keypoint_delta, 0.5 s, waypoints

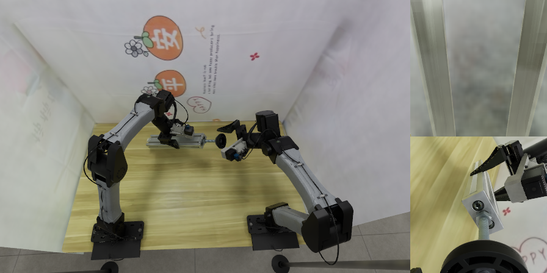R 73 711 405, -84 47 27, -26 -79 55, 92. L -106 809 457, 44 88 -15, -30 -1 -95, 60. Camera 949, 1 86 51, 100 -1 0

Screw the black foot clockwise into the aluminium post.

R498504501502501503501501502 L500500500512500539488500461
